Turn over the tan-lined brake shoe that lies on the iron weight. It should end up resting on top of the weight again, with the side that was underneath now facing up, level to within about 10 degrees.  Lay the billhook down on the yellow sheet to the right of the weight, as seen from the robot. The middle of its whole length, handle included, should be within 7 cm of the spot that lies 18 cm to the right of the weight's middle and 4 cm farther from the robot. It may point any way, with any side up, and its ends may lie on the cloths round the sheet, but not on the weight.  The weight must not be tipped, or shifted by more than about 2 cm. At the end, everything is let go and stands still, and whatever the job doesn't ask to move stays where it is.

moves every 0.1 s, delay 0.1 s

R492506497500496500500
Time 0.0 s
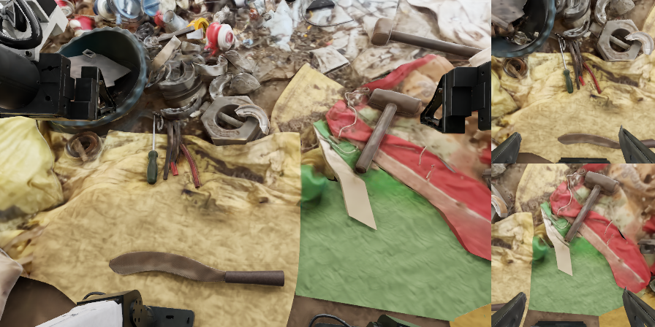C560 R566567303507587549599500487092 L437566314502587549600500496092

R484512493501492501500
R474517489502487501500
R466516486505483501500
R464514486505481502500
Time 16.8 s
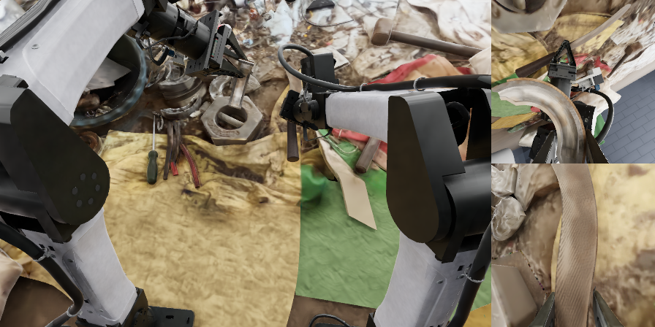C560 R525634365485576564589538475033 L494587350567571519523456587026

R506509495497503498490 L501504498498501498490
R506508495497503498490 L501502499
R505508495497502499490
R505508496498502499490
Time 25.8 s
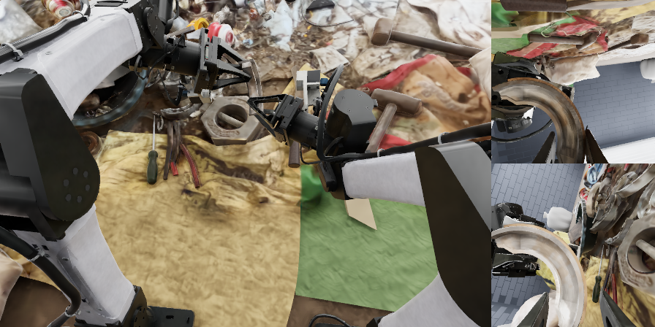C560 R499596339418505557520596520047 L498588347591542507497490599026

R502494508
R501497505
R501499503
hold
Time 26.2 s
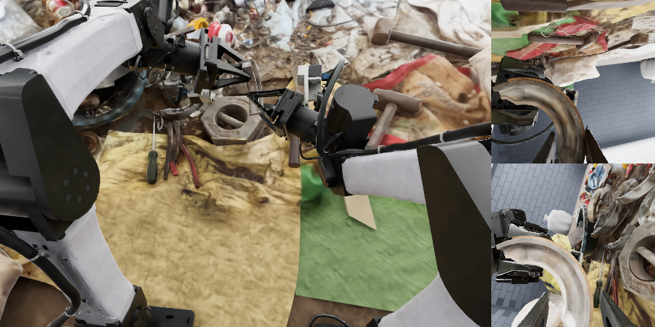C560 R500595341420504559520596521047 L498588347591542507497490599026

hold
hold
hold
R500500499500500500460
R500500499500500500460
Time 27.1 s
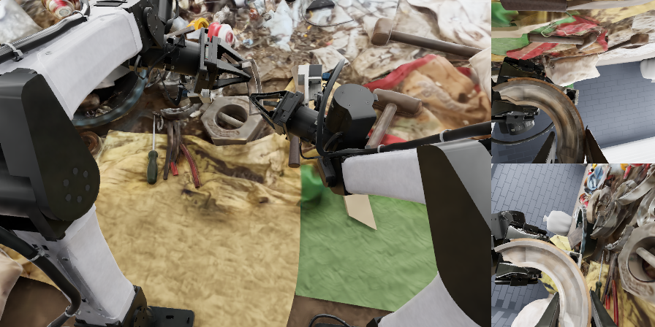C560 R500595342420504560520596520026 L498588347591541507497489599026

L500501500500500500517
L500501500500500500515
hold
hold
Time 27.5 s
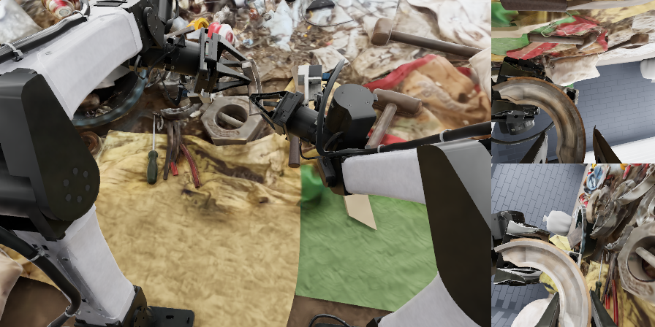C560 R500595342420504560520596520026 L498588347591541507497489599041

hold
L491497499
L482494498
R499501502501500497490 L470488498502500501500
R498504505500500494490 L464485499505501501500
R497501506502500493490 L467488500507502500500
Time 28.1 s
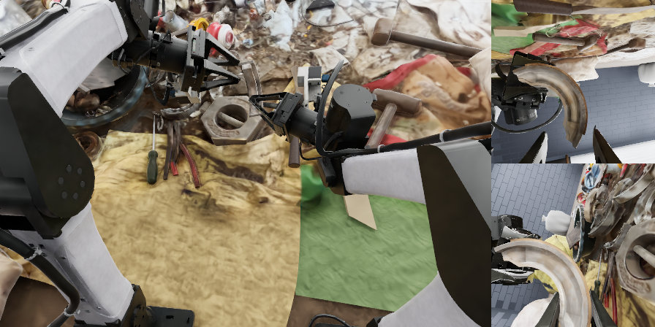C560 R500597342420508560522596517026 L491584345590543507495494600041

R496497513506501487490 L474494500513505504500
R495498519507501481490 L480499496517507509500
R494498522510501476490 L483502495521508513500
R495493524514500474490 L482504494522508516500
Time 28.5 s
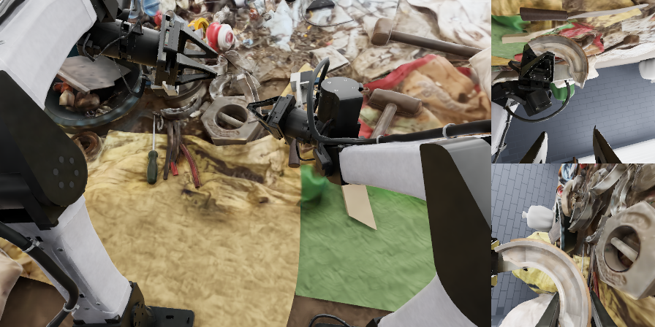C560 R498605345423525558535593507026 L482581344588546509499484599041

R495493524514500473490 L481502492522508518500
R496496524513500473490 L481497489523508519500
R497499524512499472490 L480492488524508520500
R498504524510499472490 L479492486523509520500
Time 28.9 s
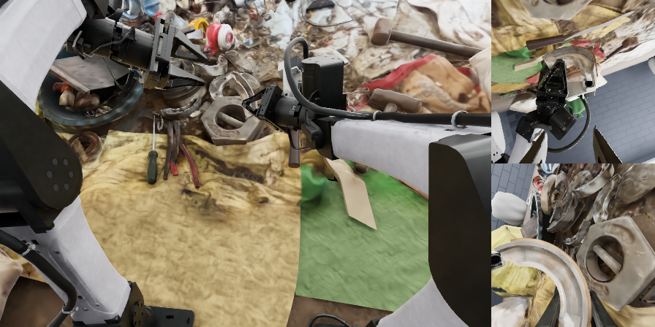C560 R496607349431543558559580510026 L477583344581557513510465593041

R498510523508499472490 L478496486521509520500
R498514522506499472490 L478500486520508520500
R499514521506499472490 L478501485519508521500
R500512521506498472490 L478502485518508521500
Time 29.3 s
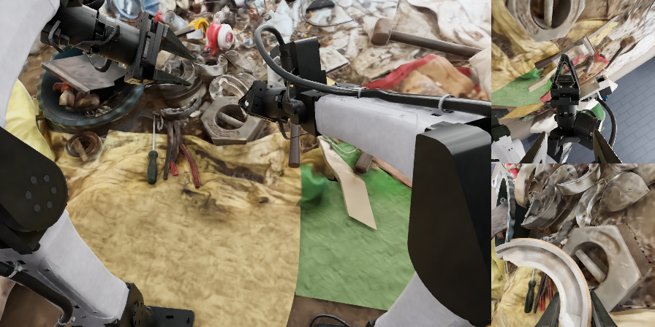C560 R494611354445561558579560513026 L471580341572567520524449583041

R501511520505498472490 L477502486518509522500
R501511520504498472490 L475504486517509522500
R502510518504498474490 L476504487516509521500
R502508516504498477490 L478504488514508519500
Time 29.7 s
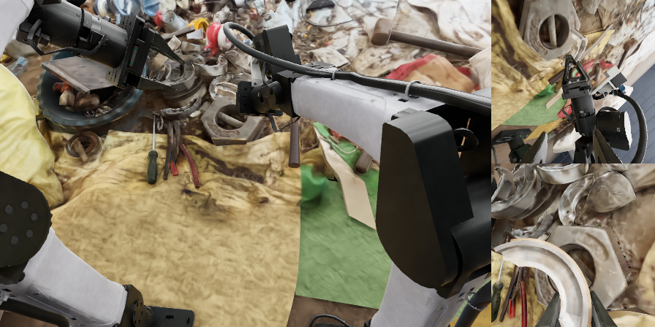C560 R493616357462574556592535516026 L465579338561575528541441569041

R503507514504498480490 L481504489512507517500
R503504512503499487490 L486504491508504512500
R503504511503499489490 L488504492506503511500
R502504510502499489490 L488504492505503510500
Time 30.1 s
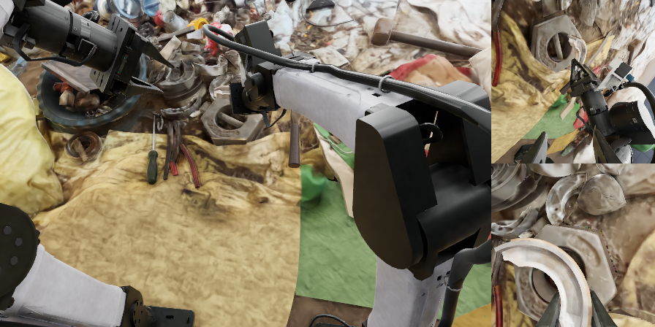C560 R494618359475579556597518518026 L460578337553578534553439559041

R500505509501499489490 L487504492506503511500
R499506508501499488490 L487503491507504511500
R499505508501499489490 L488502491506504511500
R500504508501499492490 L490503492504502508500
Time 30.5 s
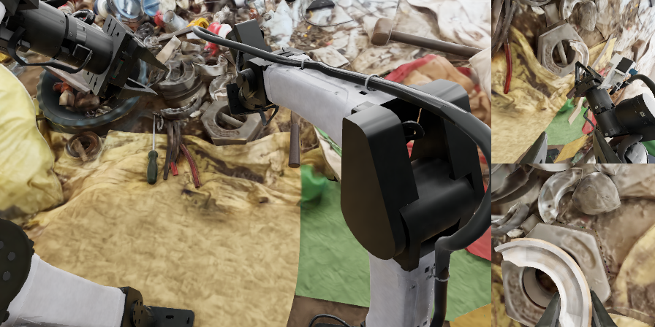C560 R494620360483582555598507519026 L458578336548580537559440553041

R501502508501500496490 L493504494502501506500
R501501507 L494505495501500504500
R500501506 L495504495500500503500
R500502505 L496504495
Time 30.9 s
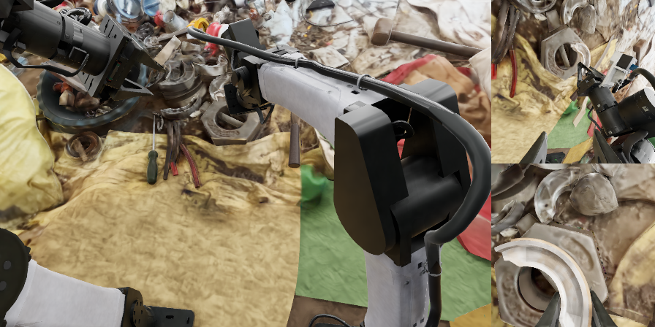C560 R494620361487582556598503520026 L456578335546580538562440551041

R500503505 L496503495
R500503503 L497503496
R500501502 L498502498
R501500502 L499501499
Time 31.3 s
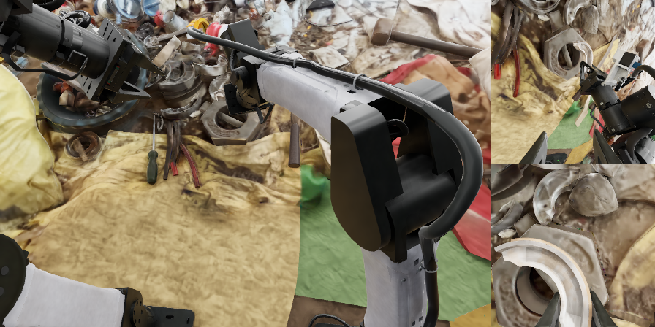C560 R494621361487582555598502520026 L456578334544581538563442551041

hold
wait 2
R499506500
R497510500500499499490
R497513500
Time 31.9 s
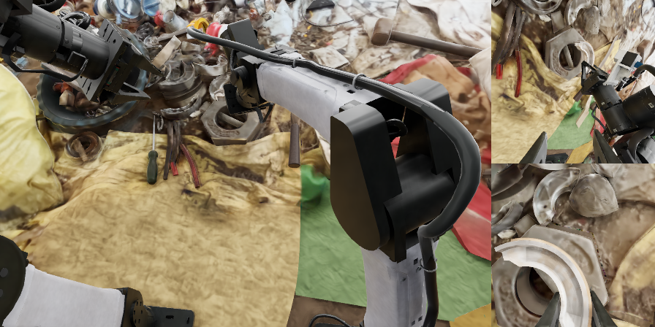C560 R494621362487582556598502520026 L455578334543581538564442551041

R498515498
R498514497
R499516495
R499520493
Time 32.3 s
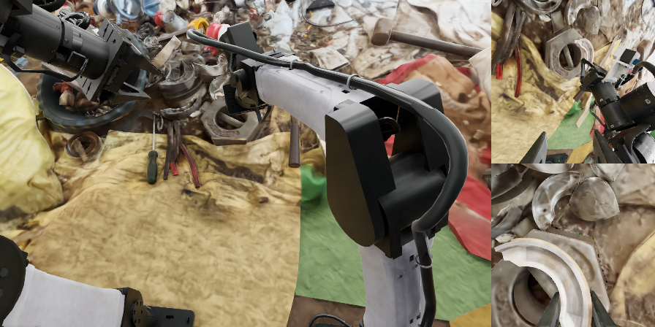C560 R493622364487581558598502520026 L455578334543581538564442551041

R499523491497499499490
R500520491497499499490
R499516491497499499490
R499512492
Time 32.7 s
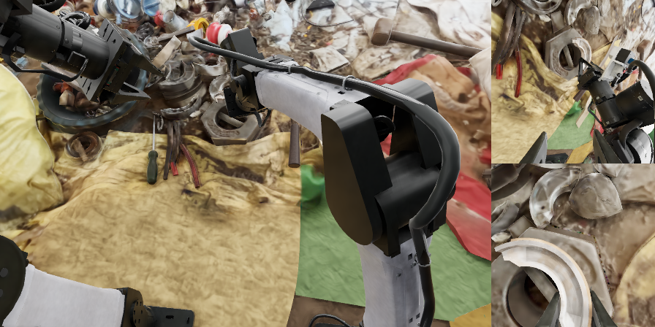C560 R493625363487581557598501520026 L455578334543581538564442551041

R499511492
R499511492
R499512492
R499509494
R499504497
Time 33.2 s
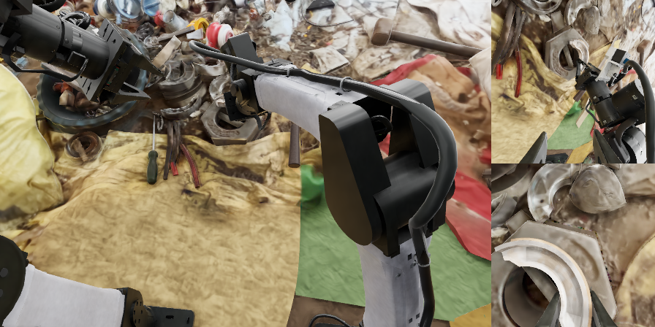C560 R493627362487582556598501520026 L455578334543581538564442551041

R499501499
hold
hold
R500501499
hold
hold
R500501499
R500501499
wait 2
R500501499500500500522
R500501499500500500522
R500501499500500500517
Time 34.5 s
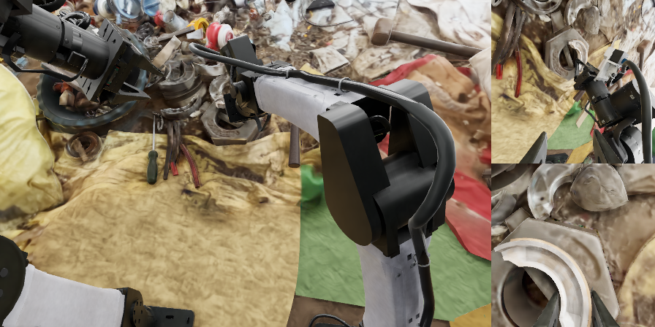C560 R493628362487582556598501521037 L455578334543581538564442551041

R499497501
R499497501
R499497501
R501490496
R503483491
R505464484500500500507
R506443478501500501507
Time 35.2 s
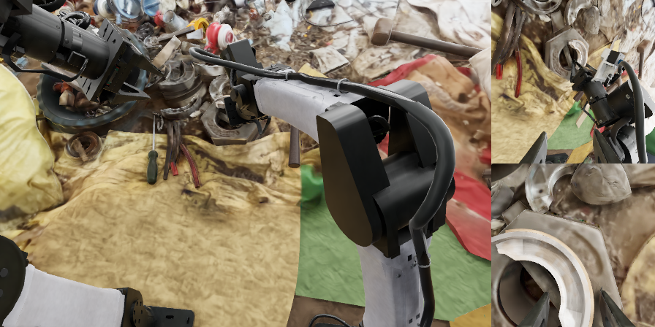C560 R494629359488584554598500521048 L455578334543581538564442551041

R504422481504500502520
R503411485506501503517
R500430496507501504508
R499452503508502504500
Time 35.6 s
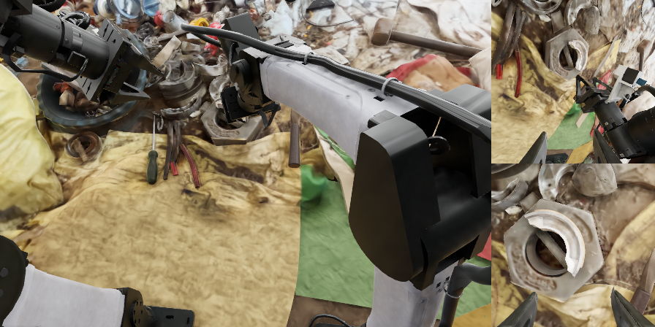C560 R495612351489585551597499522069 L455578334543581538564442551041

R501474503505502503500
R501484501503502501500
R501484501503502501500
R501484501503502501500
R502484502503502502500
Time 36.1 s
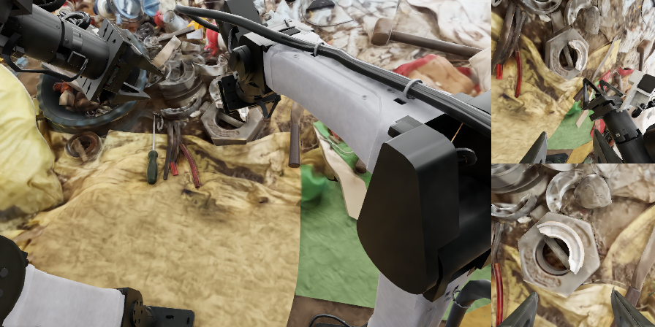C560 R495607352487584553597500523069 L455578334543581538564442551041

R502484503503502502500
R501487502503501501500
R502492502
R502499501
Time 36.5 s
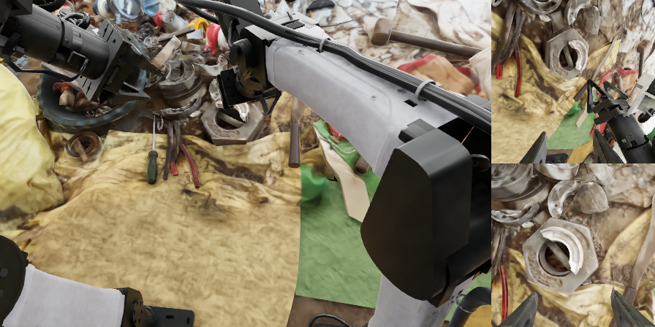C560 R495603352487582556598501522069 L455578334543581538564442551041

R501502501
R501503500
R501503500
R501503500
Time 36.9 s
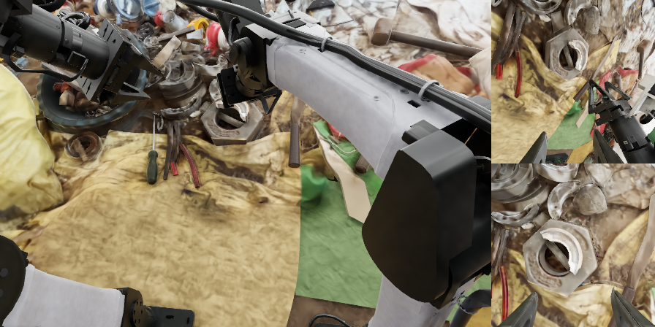C560 R495603352487582556598501521069 L455578334543581538564442551041

R500502500
R500502500
R500502500
R500502500
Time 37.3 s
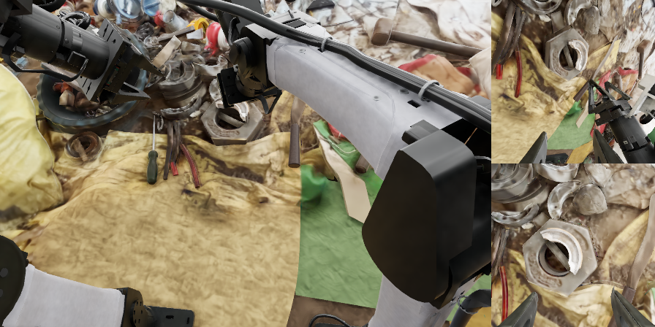C560 R495603352487582556598501521069 L455578334543581538564442551041

R500502500
R500502500
R500502500
R500502500
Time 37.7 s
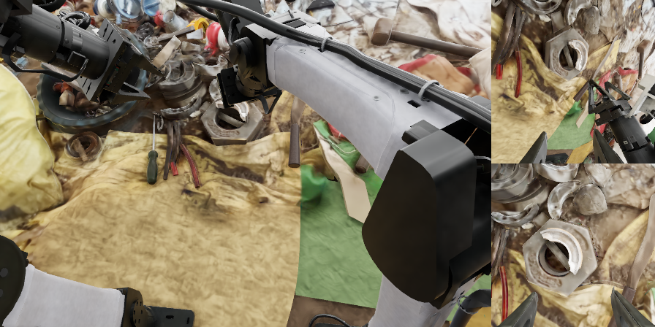C560 R495603352487582556598501521069 L455578334543581538564442551041

R500502500
R500502500
R500502500
done
